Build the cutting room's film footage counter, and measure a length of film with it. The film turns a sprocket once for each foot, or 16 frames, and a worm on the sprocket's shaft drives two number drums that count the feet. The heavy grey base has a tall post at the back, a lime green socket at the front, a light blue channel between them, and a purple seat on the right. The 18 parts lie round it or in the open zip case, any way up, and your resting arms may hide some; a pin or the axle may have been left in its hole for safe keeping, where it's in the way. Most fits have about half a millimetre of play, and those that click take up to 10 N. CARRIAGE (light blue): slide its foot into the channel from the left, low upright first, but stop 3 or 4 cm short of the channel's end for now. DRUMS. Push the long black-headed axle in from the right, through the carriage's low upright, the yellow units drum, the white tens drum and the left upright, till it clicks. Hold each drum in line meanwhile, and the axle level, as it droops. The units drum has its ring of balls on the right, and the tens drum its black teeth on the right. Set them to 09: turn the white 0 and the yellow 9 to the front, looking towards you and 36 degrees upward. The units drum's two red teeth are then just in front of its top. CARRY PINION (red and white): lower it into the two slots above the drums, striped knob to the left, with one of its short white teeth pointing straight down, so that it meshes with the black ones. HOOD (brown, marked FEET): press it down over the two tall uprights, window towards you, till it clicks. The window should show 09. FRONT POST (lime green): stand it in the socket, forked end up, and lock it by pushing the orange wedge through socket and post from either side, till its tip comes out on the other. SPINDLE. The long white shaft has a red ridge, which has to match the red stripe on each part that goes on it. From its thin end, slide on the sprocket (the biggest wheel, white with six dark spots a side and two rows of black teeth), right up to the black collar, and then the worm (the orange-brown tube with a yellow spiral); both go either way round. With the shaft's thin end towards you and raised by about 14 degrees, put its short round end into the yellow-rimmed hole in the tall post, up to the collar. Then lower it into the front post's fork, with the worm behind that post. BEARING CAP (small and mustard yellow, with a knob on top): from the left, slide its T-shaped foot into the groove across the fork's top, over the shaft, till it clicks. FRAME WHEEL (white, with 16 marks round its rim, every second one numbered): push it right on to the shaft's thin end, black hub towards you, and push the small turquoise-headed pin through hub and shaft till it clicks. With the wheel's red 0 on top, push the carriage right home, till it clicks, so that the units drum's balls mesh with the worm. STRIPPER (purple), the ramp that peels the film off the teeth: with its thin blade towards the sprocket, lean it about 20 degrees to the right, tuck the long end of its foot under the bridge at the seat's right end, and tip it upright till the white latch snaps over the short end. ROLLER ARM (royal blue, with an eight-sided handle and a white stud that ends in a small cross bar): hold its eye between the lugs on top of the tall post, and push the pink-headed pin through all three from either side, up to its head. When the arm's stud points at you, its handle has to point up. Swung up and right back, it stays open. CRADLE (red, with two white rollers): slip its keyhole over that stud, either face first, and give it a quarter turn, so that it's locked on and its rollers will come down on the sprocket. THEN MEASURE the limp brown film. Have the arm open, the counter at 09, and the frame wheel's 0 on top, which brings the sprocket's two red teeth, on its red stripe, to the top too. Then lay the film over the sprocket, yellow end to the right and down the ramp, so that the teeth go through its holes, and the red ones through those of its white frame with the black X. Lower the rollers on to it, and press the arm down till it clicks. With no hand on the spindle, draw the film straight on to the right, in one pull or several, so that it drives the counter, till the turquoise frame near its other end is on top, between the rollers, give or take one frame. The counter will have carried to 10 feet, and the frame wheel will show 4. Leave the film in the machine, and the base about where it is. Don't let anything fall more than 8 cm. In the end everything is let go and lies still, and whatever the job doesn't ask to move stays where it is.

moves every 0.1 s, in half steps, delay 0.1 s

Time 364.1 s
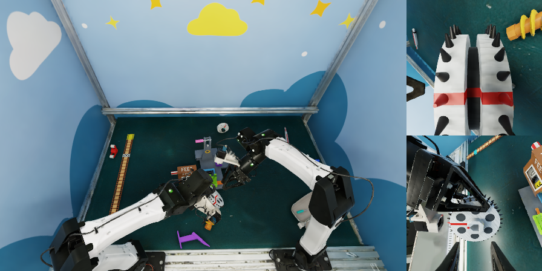C552 R527680334431560460500556583039 L510690335537578551431559459033

R507508497
R507508497
R507508497
R507508497
R504508498
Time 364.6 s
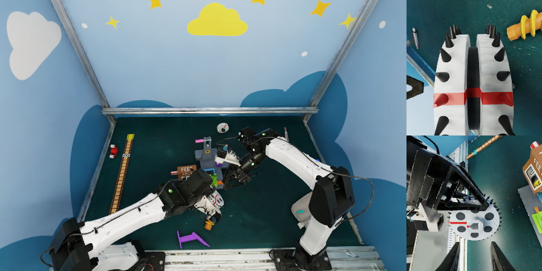C552 R527680334431560459501557582039 L510690335537578551431560458033

R504506498
R501504498
hold
hold
R510500517507512497494
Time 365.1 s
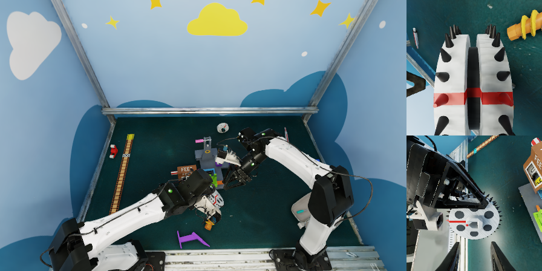C552 R527681334431560459501557582039 L510690335537578551432560458033

R520500534513524495494
R544504548519536494500
R561500555527542492500
R571500560530544492500
R571506562530544492500
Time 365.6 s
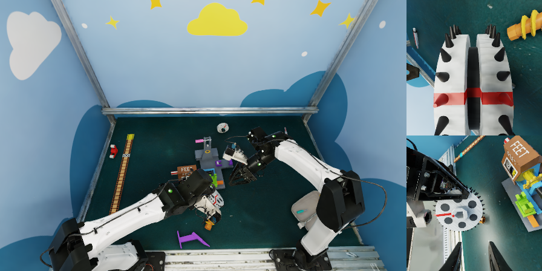C552 R536682341427564476519552583034 L510690335537578551432560458033

R554510552525534493500
R554514555525532493500
R557514558525534493500
R558512553525532493500
R561512555526534494500
